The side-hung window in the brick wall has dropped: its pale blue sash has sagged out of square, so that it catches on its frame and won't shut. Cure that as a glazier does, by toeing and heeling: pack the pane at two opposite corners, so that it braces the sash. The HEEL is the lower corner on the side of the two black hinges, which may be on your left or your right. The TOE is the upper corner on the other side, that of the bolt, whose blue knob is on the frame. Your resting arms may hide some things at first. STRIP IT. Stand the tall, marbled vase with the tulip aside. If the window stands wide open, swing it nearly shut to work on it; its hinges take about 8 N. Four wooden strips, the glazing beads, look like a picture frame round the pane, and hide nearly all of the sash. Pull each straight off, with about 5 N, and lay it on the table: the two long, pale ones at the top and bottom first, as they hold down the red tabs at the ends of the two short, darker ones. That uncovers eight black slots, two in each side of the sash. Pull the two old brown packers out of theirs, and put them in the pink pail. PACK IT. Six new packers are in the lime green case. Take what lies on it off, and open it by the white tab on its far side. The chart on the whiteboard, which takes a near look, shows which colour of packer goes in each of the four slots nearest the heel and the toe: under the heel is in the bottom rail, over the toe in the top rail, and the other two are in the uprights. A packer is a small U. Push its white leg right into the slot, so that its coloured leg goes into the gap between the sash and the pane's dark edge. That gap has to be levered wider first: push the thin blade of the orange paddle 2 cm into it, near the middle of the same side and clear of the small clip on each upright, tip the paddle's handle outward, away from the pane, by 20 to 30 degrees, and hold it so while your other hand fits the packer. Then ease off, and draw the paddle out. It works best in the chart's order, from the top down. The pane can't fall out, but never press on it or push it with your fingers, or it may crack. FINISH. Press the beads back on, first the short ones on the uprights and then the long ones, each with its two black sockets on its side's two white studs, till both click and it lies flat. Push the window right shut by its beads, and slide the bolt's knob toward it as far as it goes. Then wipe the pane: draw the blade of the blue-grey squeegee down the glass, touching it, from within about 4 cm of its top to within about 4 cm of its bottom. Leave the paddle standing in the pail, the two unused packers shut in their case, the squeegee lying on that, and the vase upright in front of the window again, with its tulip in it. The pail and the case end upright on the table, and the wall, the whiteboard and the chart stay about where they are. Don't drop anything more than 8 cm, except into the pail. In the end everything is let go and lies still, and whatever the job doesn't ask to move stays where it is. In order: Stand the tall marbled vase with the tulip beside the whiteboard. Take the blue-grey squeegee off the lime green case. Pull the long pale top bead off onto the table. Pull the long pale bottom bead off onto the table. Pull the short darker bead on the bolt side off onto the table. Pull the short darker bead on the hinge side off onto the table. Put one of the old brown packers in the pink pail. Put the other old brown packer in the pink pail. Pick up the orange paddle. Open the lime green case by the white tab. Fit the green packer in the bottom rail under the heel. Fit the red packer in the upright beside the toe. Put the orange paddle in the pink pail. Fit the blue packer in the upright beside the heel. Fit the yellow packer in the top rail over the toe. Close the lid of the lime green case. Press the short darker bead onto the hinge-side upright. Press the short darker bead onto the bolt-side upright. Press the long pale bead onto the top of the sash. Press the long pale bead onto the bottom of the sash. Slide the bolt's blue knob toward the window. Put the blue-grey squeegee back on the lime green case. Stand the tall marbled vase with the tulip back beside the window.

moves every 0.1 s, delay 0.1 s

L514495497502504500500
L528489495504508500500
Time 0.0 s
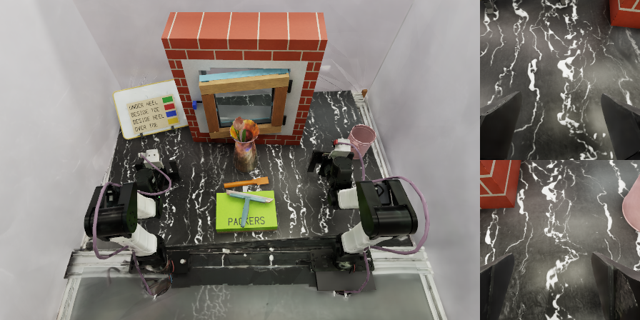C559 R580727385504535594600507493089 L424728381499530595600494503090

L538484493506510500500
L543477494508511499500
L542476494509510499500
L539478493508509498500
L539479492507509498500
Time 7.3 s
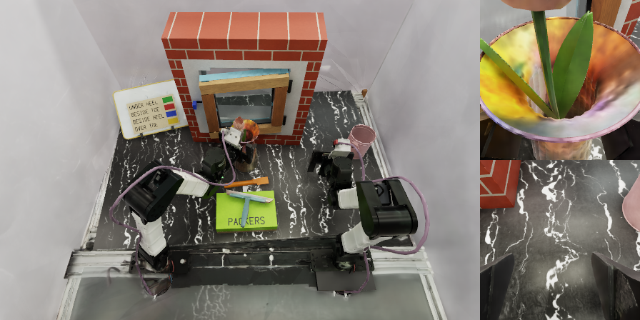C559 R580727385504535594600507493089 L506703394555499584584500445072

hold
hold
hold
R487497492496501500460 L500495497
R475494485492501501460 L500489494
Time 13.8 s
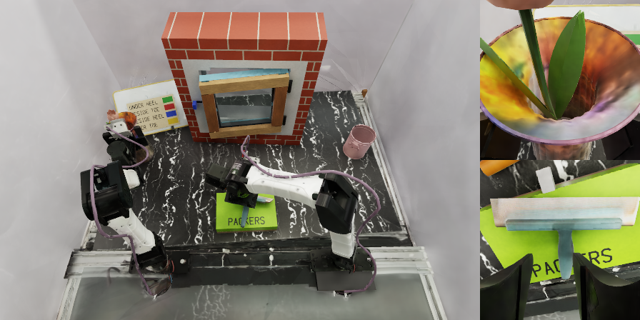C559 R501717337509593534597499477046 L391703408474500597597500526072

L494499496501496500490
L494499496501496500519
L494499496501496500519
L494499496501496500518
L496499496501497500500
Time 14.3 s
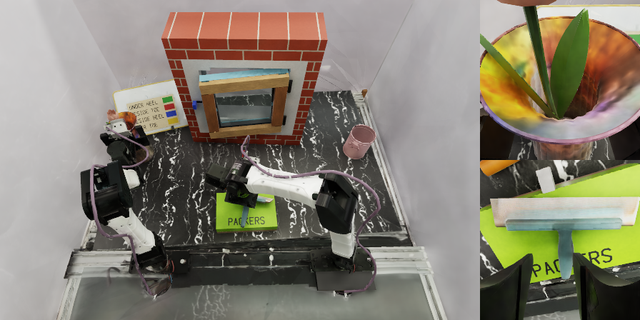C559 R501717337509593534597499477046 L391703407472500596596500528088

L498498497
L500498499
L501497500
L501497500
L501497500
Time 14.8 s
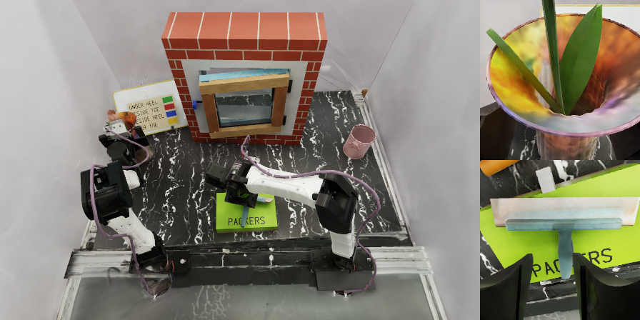C559 R501717337509593534597499477046 L390703406470500595595500530089

L501498500
L501498500
L501498500
L501498500
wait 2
R502504502 L504499489
R504509504 L507499478
R504509503 L507498479
R507513504500499500500 L506492480
R507512505 L505491483503500501500
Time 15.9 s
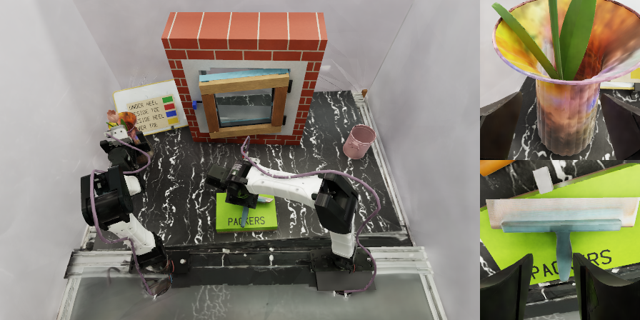C559 R502719337510593534597498477046 L392704400470501595595500530089

R507512506 L506495481
R504507505 L505495487
R502504505 L504494490
R502503505501498502500 L504495491
R504504504 L504497490
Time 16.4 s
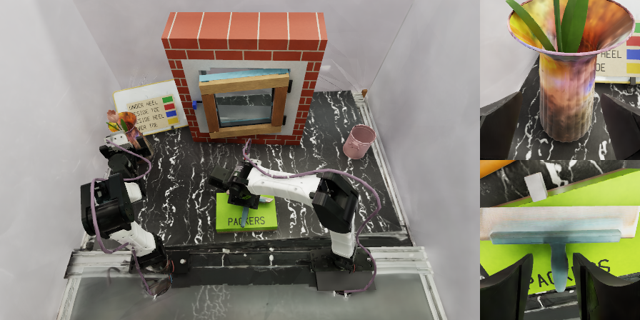C559 R503723338510593534597497477046 L393704395469501595595500531089

R504503504 L504496491
R504503504 L503496492
R503502504 L503497492
R504503504 L503497492
R504501503 L503497495
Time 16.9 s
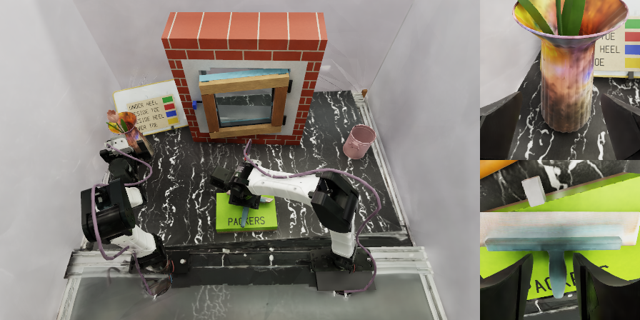C559 R504725339510593534598497478046 L394704391469501595595500531089

R503500502 L502496498
R502498502 L501497500
R502498502 L501498500
R502498502 L501498500
R502498502 L502498501
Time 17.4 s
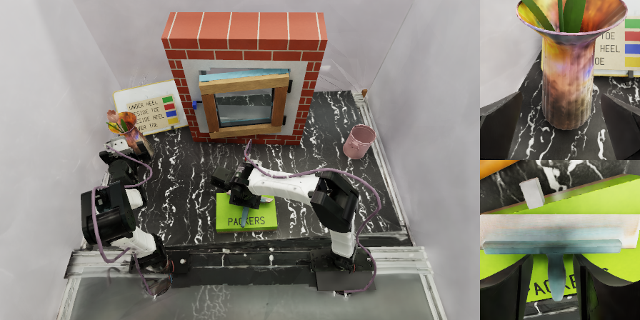C559 R504725339510593534598497478046 L394704390469500595595500531089

R502497502500500502460 L502498501
R501498501500500502460 L502498501
R500499500500500501466 L502498501
R500501499499500500479
R499501499499500500479
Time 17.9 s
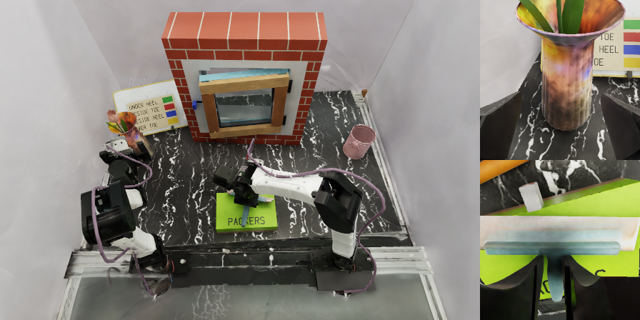C559 R505724340509593535598499478022 L395703390469500595595500531089

R499501499499500500479
hold
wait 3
R499489498
R499478496
R505470497500499500490
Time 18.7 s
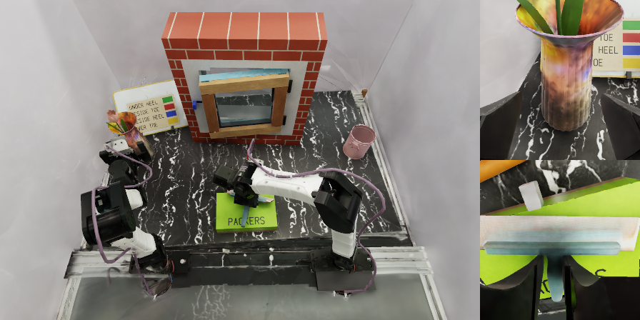C559 R505724340509593534598499478022 L395703390470499595595500530089

R511466497
R528475497500497500490
R540483500500496500490
R548493503500496499490
R550501503500495498490
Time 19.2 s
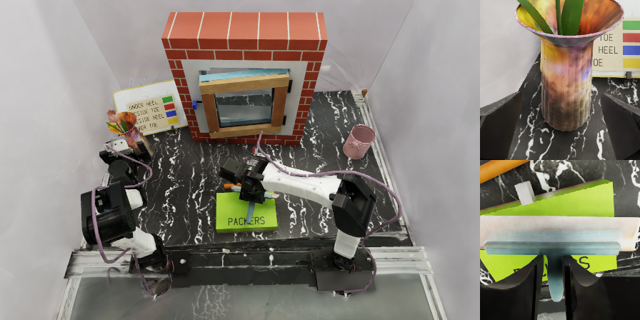C559 R512715340507593535598500479022 L395703390470499595595500530089

R545504504500493499490
R543505505501492500490
R528503505501493501490
R527502506501493501490
R528503506501492501490
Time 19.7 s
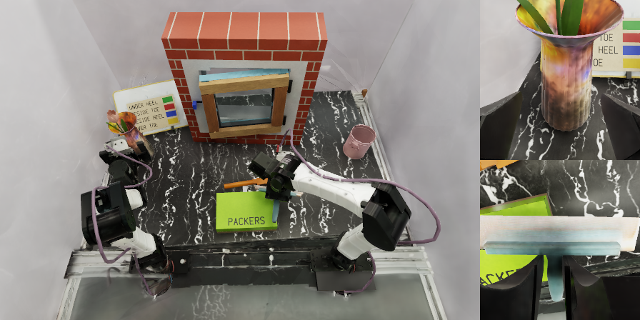C559 R531716341508594534599498483021 L395703390470499595595500530089

R539506506501493500490
R530503504501494500490
R528502505501493500490
R528504506501492500490
R538507506500492500490
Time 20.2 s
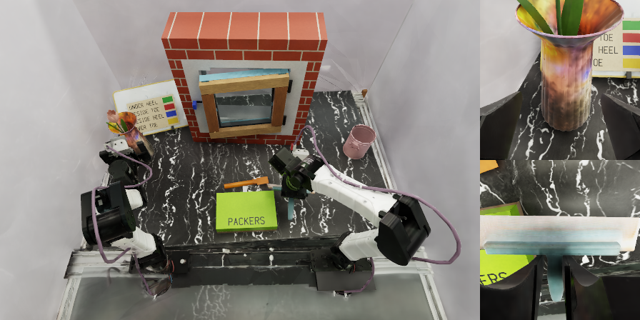C559 R545717343506594535599498488021 L395703390470499595595500530089

R530505505501493500490
R527503505501491501490
R528504506501490501490
R537506507500491500490
R529505506501493500490
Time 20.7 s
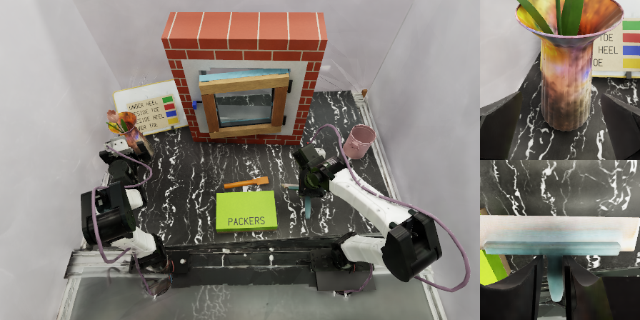C559 R559718344505594535600498491021 L395703390470499595595500530089

R527504506501491500490
R528505507501489500490
R537506508501490501490
R528504507502491500490
R526504507502490501490
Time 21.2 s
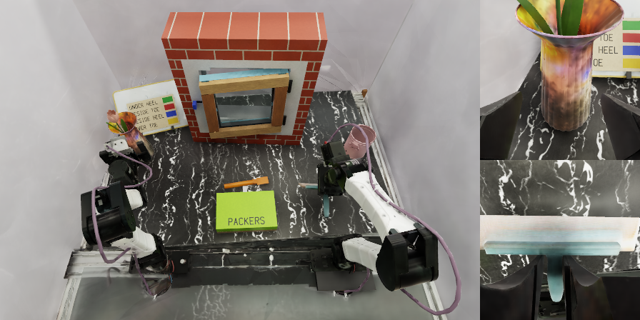C559 R574719345505594534600498493021 L395703390470499595595500530089

R528504508502489501490
R537505509502490501490
R528505508502491500490
R526506509501489500490
R528507509501488501490
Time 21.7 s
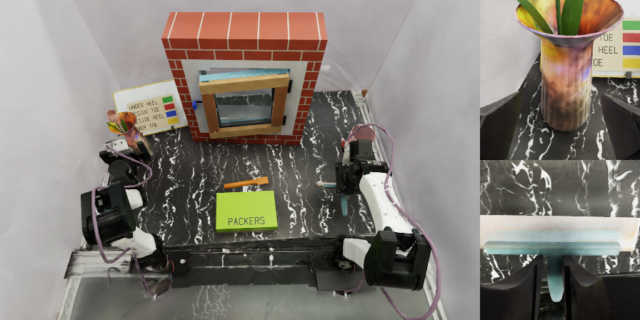C559 R588719346504594535600497498021 L395703390470499595595500530089

R538508511501489501490
R530504511502491501490
R528503515503489500490
R530502519505489500490
R531501520506490500490
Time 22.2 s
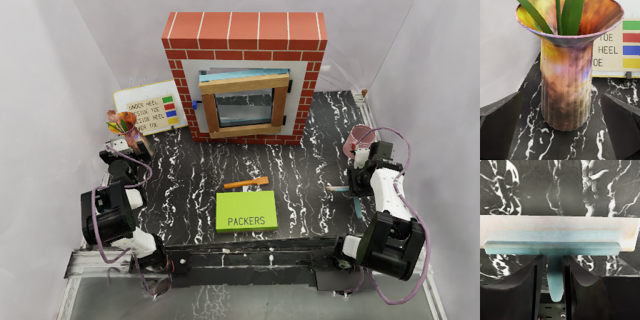C559 R600723345500595531600498504021 L395703390470499595595500530089

R526510518506492500490
R514516517506492500490
R506514517505494500490
R502519513504496501490
R499520509503497501490
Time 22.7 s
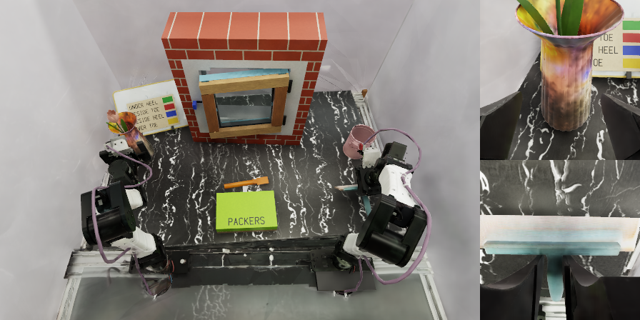C559 R608727348500594533600497509021 L395703390470499595595500530089

R498521507503498502490
R498518506502498502490
R499515508502498502490
R499513508502499502490
R498513506502499502490
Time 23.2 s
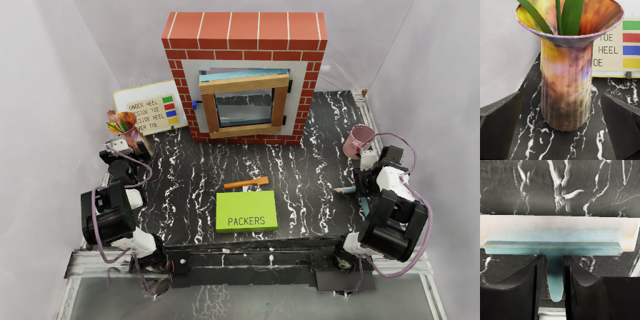C559 R609732349499594534599497511021 L395703390470499595595500530089

R497513505502499502490
R497514504
R497512505
R497510505
R498507505
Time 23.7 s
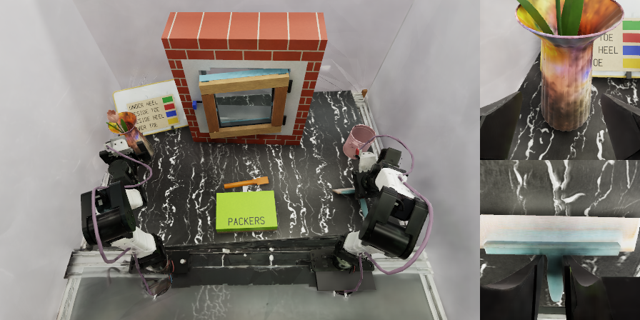C559 R609735349500594534599497511021 L395703390470499595595500530089

R497506504502499502525
R497506503501499502525
R496506503501499502523
R497505502
R497504502
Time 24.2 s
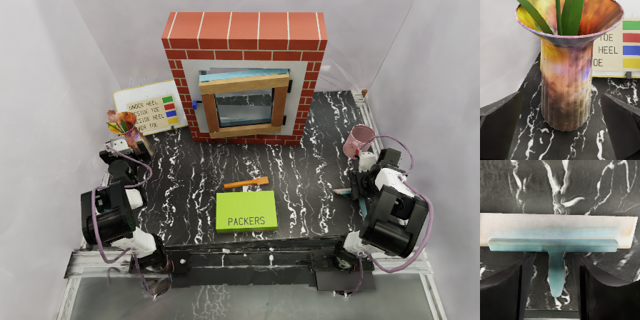C559 R609736350499594535599497511045 L395703390470499595595500530089

R498502501
hold
hold
hold
hold
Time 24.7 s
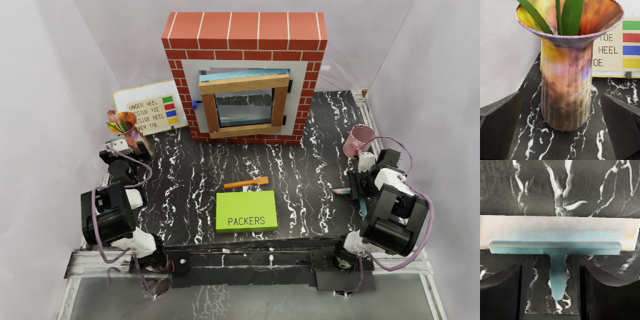C559 R608737350498593536599498511045 L395703390470499595595500530089

hold
R500490494 L515502500501501494500
R500480489 L530503500502502487500
R500476487 L535504500502502485500
R495468490502502503534 L539508497502502482500
R489464496504503505534 L537515494500500479500
R487465500504504506525 L533518493499499480500
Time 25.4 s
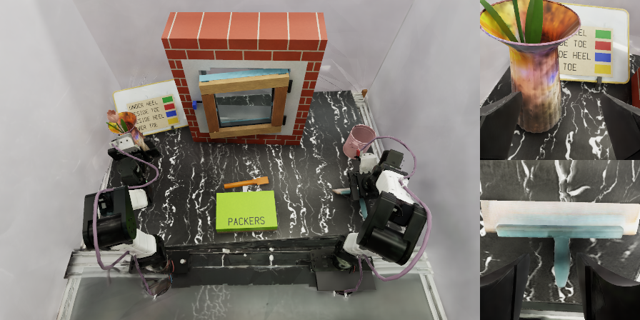C559 R607733347497593536599499511066 L406700392475498597596486525089

R478465505506507510500 L534517494499500480500
R470465510507509513500 L532515493500499480500
R466466513507510515500 L531515493500499480500
R462463516508511516500 L534515493500499479500
R462462518509513517500 L534514494500499479500
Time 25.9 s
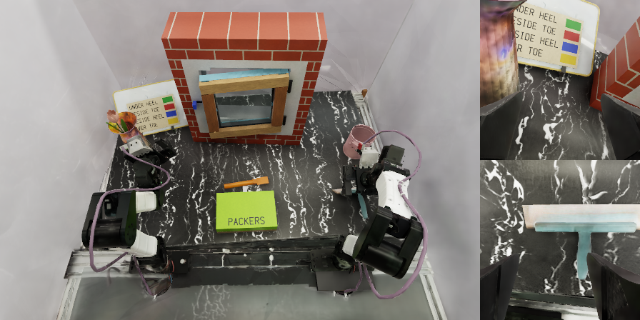C559 R599724349489590543599509506079 L422703392479501598591464520089

R463463517509513516500 L532514494500498480500
R463461517510513517500 L532516494500498480500
R463460519510514517500 L532518494499498480500
R465460520510513516500 L530518495499498481500
R465458522511514516500 L531515496501498480500
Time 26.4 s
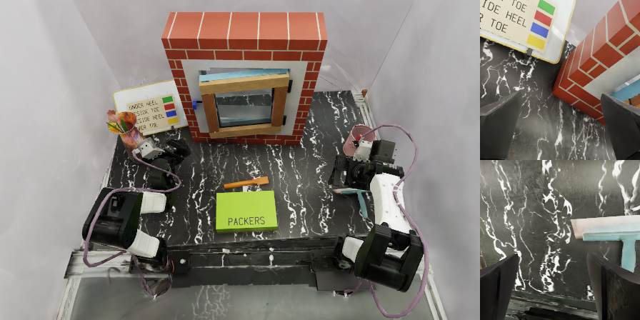C559 R585715354479583551596527496079 L437704392482503598581444516089

R466456525513514516500 L531511497502498480500
R468456525513514516500 L531508498503498480500
R467454527514514516500 L532504500504498480500
R467454527514515516500 L533500502505498479500
R469454527514515515500 L532500502505498480500
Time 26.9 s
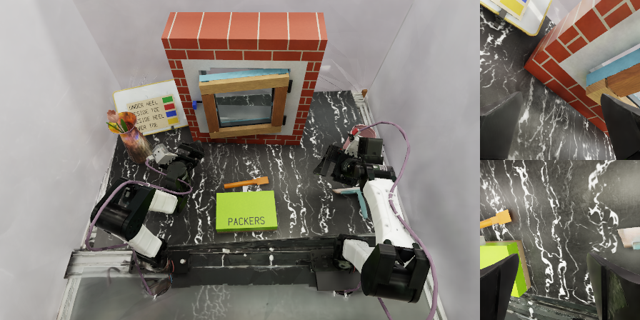C559 R571706359471574560589544488079 L452708390486507599567427515089

R471453528514516515500 L533501501505499479500
R472452529515517516500 L533502501505498479500
R474453529514517516500 L532502502505498479500
R473450529515517516500 L533502502505499479500
R473449530516518517500 L533501501505499479500
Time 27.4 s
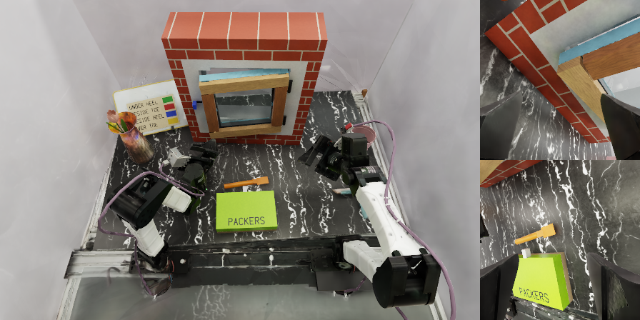C559 R557697364466564569579560483079 L468709391490506599549413510089

R474448529516518516500 L531502501504499480500
R474446530517518517500 L533503500504499480500
R474445531517519518500 L533504500503499479500
R476445531516519517500 L532505500503499480500
R475444532516519518500 L533506500503499480500
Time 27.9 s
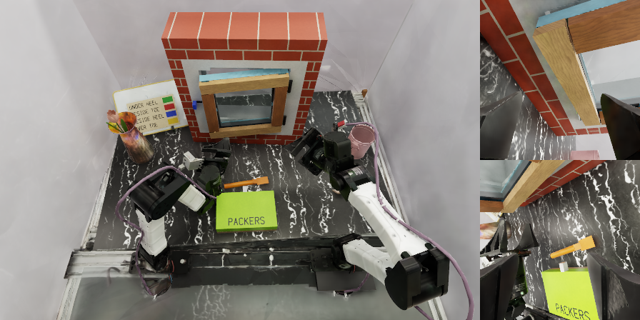C559 R543689369466552579566573481079 L483709392493503600527404505089

R475442532517520519500 L533506500503499480500
R477443530517519519500 L531507500503499481500
R476441530517519520500 L526507502502499484500
R477439530517520521500 L520507505502499486500
R478439529517519520500 L515507507501499489500
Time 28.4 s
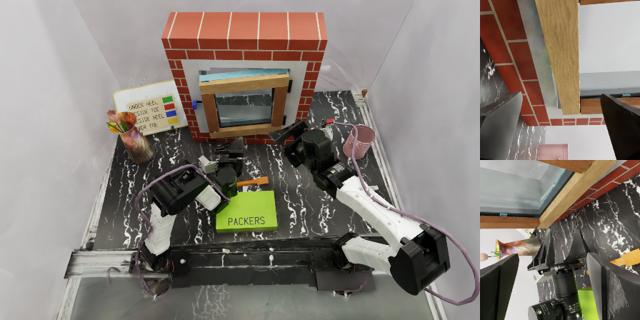C559 R530680376470539587552583481079 L497709392495500600504400500089

R477439527517519521500 L509508511500499492500
R478439526517519522500 L505509513500500496500
R479440525516518521500 L502510514
R478440524516518522500 L500513515
R479439524516518523500 L497514518497500502500
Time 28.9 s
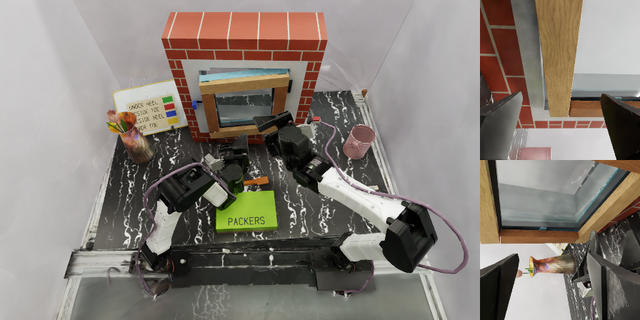C559 R517669384477524594535592485079 L502708396495497600493400497089

R480441521516518522500 L496514518497500503500
R482443523515517522500 L498515518497501504500
R484444525514517521500 L499519517496502505500
R491451528512514518500 L500521517495502505500
R498459529510511515500 L499520517495502505500
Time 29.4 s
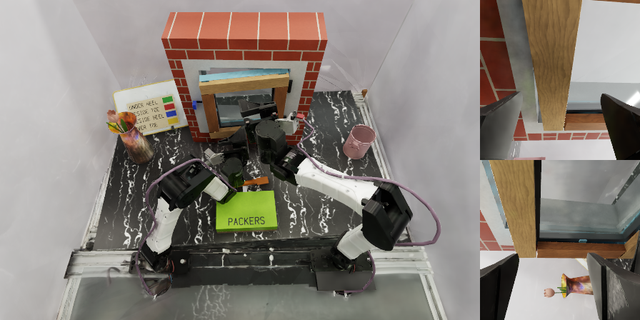C559 R503657393488508599516599494079 L501706404493496600491401495089

R505468527507509511500 L500519517496502505500
R507472527506507509500 L500520517496502505500
R510474521505506507500 L500521512495502505500
R509476519505505506500 L499521507495502505500
R506477516504503506500 L499520503495502505500
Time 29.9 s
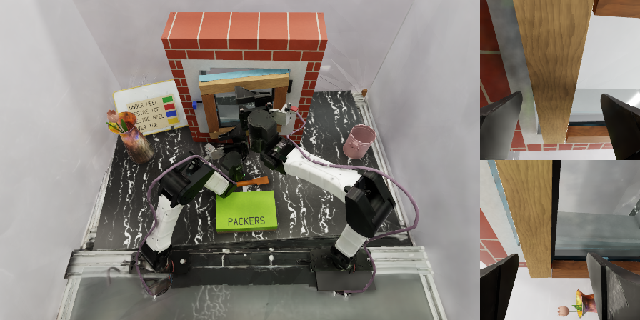C559 R503655401492505600511599496079 L501706408493496600491401496089

R504477513504502506500 L499518502496501505500
R505479514504502505500 L499514502496501505500
R505480512504502505500 L498510502496501504500
R505480513504502505500 L498506502497501504500
R504480513504502505500 L498504501498501503500
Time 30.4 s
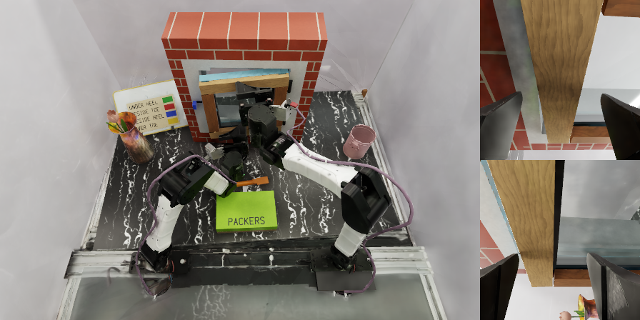C559 R503654405492504600511599496079 L501708409494498600493400498089

R504479513504503505500 L498502501
R505480516504503504500
R505480516504503504500 L498501501
R506481515504503504500 L498501501
R507483508503503504500 L498501501
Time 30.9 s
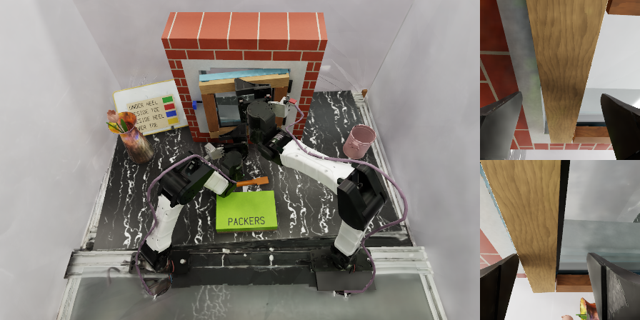C559 R502654408492504600510599497079 L501709409494499600493400498089

R506481504503502504500
R506481504503502504500
R506481504503502504500
R505484503503502504500
R504490502502502502500
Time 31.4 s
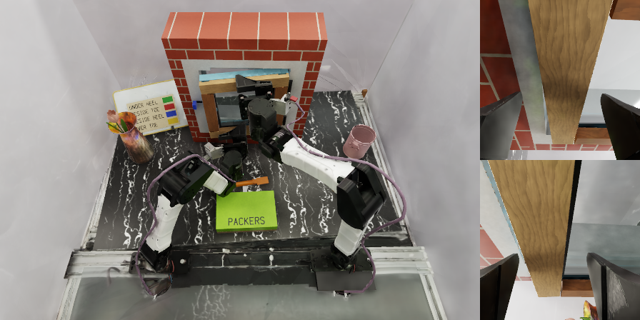C559 R503651409493502600508600499079 L500709409495500600494400499089

R502497500
R502498500
R502498500
R501498500
hold
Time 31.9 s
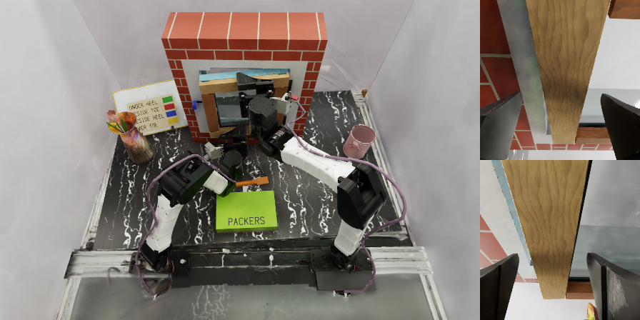C559 R503650410494501600507600499079 L501709409495499600495400499089

hold
hold
hold
hold
hold
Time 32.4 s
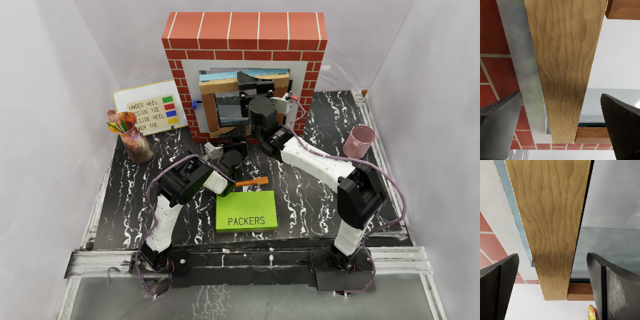C559 R504649410495501600507600500079 L500709409495499600495400499089

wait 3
R504501498 L503498498
R509501496499500501500 L506497496
R508501496 L506497496
R508502496 L505497497
R508502496 L504498498
R508502496 L504499498
R508502496499500499460 L504499498500500500460
